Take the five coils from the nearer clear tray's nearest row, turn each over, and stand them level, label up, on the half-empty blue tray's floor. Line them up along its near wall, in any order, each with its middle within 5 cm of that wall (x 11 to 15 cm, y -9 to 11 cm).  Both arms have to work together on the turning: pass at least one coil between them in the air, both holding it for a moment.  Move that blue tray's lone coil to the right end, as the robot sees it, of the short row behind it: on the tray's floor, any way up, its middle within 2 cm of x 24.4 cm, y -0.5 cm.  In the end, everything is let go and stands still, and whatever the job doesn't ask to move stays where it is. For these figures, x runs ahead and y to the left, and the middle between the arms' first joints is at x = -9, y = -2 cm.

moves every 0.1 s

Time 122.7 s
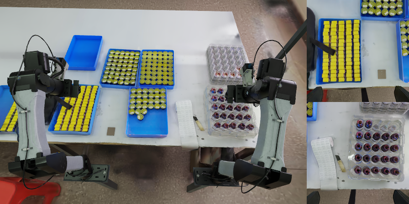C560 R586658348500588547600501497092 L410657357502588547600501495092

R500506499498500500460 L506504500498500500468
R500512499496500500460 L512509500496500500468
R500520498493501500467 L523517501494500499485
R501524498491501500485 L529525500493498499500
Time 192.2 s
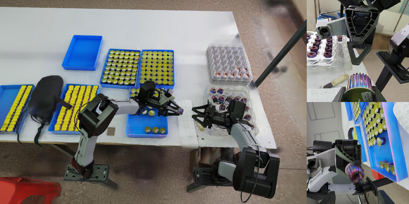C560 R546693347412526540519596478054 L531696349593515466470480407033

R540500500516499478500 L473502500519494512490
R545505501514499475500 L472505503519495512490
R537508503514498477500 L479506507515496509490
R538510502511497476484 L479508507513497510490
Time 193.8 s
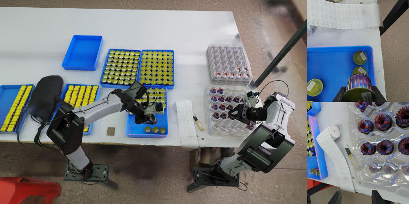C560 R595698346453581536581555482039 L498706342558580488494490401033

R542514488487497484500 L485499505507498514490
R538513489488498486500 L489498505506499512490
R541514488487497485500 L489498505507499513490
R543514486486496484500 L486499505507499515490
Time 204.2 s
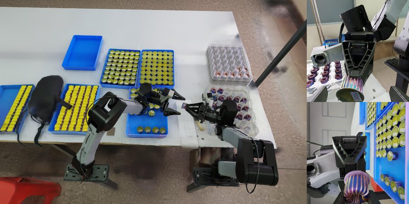C560 R538692354411512544513599499029 L535690354593493463463507407080

R491498492492495508490 L504507497490504502500
R494498493493496505490 L502505497492503503500
R494494494498496503490 L502500498496502502500
R495493494500496502490 L502501498
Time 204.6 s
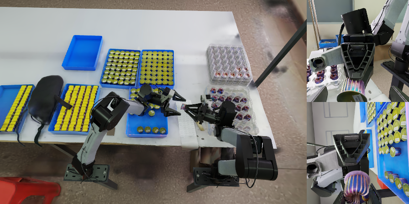C560 R537693353410511543508599492029 L536691353592491461461501408080

R495494494501496501490 L501502498
R496494496502497500490 L501502498
R497495497 L501502499
R499495499 L501502499
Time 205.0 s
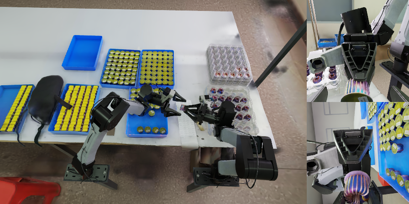C560 R536692352409510540507599492029 L536691353591492460460499408080

R500495500
R500497500
R500497501
R500498501
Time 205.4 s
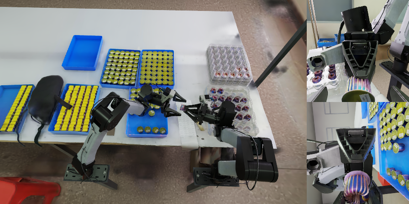C560 R536692352409510540507599493029 L536691353591492460460499408080

hold
hold
hold
hold
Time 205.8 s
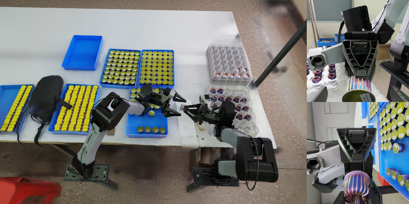C560 R536691352409510540508599493030 L536692353591492460460499408080

R501499502
hold
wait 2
L499500501500499500472
L499500502500499500472
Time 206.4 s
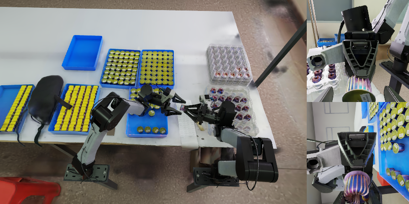C560 R536692352409510540508599494030 L536692353591492460460498408059

L499500501500500499460
L499500501500500499472
L499500502500499500488
L499500501500500500493
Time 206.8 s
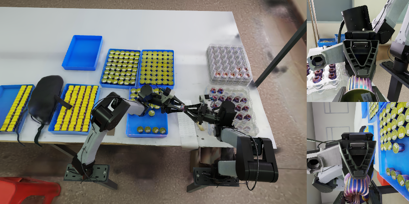C560 R536691352409510539508599494030 L536692353592492461460499408034

L499500501500500500493
L499500501500500500492
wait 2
R500499501500500500526
R500499501500500500526
R500501500499500500516
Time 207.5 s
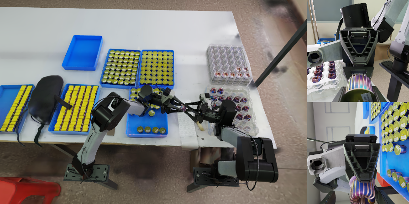C560 R536690353409509540508600495054 L536692353591492460460499408034

R500505498
R500505498
R500504498
R506504495
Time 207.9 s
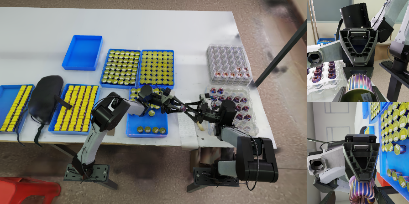C560 R536691352409510539508599494054 L536692352591492460460499408034

R512502493
R521495487 L499499500501499502490
R527487483504498500500 L498500500501498504490
R524482484508497500500 L492498498505495508490
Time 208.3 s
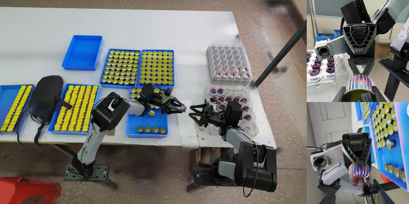C560 R543692349410513542506598482054 L536697353592497461461489409034

R519478487513495499500 L486492496508493510490
R513480489513495498500 L477482494516493509490
R511481492516495497500 L471479497521493508490
R510481494517496497500 L465485498522493510490
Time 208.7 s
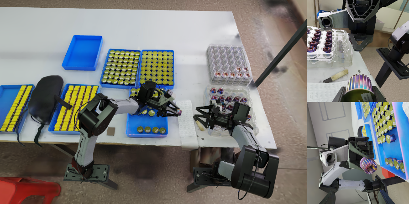C560 R548689346410513541505598479054 L530699350592518466470479407034

R510483496518496497500 L463492500522493512490
R510487498517497497500 L463496499521494513490
R510488500517497497500 L463498499520495514490
R510487501518498497500 L462499499518495516490
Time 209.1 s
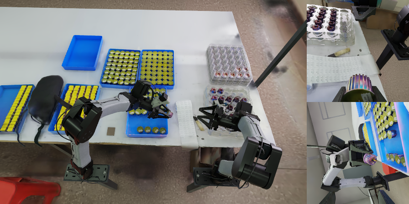C560 R551687343409513539504597477054 L518700348588541475480483404033

R511488502520498496500 L461501499516495517490
R509490503520499496500 L461501498515496518490
R507494506521499495500 L461503498513496519490
R504494506518500496500 L460504498512497520490
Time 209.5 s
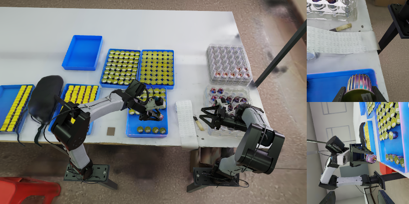C560 R553685343408512537507599487054 L506703345576563482488486402033

R504495506512501498500 L460503499512497521490
R503495505507502500500 L460502500512497521490
R503495505504502501500 L462500501512497521490
R502494502501502503500 L462499501512497521490
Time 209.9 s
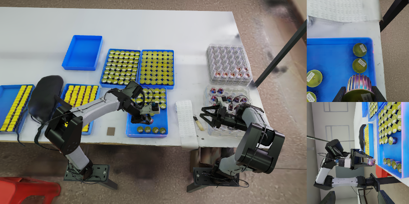C560 R553685344408511538509599494054 L493708342557581487494488401033

R501495500 L463498501512498521490
R500497500 L464497501512498521490
R500498500 L464497501511499521490
L466498499511500522490
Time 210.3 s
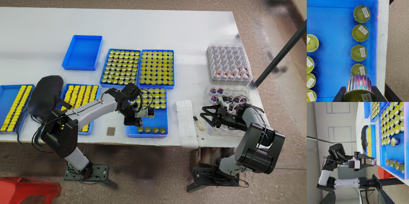C560 R554684344409509540507600494054 L480711341533594493500493400033

L468498499511500522490
L474502501512500522490
L478505503512500522490
L485502503509499515490
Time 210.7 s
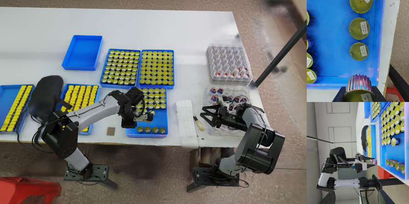C560 R554684344409509540507600495054 L473713340512599502498502400033

L490507503506498510490
L493512501503498507490
L494516498501499506490
L494516495500499505490
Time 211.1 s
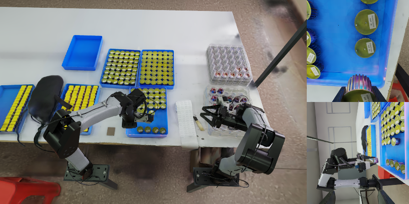C560 R554684344409509540507600494054 L472716342505600506498506400033

L493515494499499504490
L494514494499499503490
L495514494498499502490
L494515493498499503490
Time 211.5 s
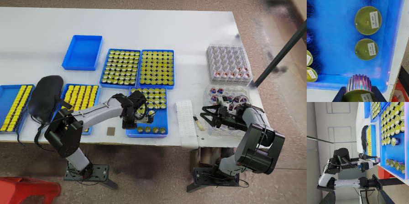C560 R554684344409509540507600494054 L472718342505600507499507400033

L494514493498499503490
L494513493498499503490
L495510493
L495508493
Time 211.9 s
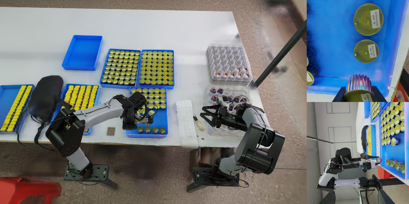C560 R554684344409509540507600494054 L472720342504600507499507400033

L495506493
L495506493
L495506493
L497505495
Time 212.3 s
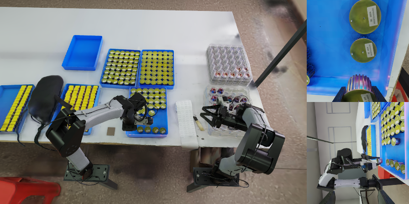C560 R554684344409509540507600494054 L471722341503600506499506400033

L498502497
L499501499
hold
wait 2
L499509499498501501490
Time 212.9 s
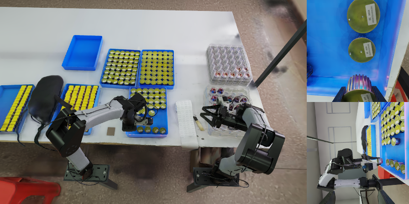C560 R554684344409509540507600494054 L471722341502600505499505400033

L499517499496501503490
L499522499495501504490
L500521499496501504490
L501514500497501502490
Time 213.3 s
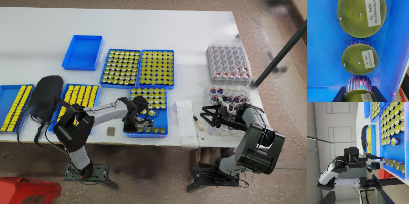C560 R554684344409509540507600494054 L470729340497600500499500400033

L501509500
L501504501
L501501501
hold
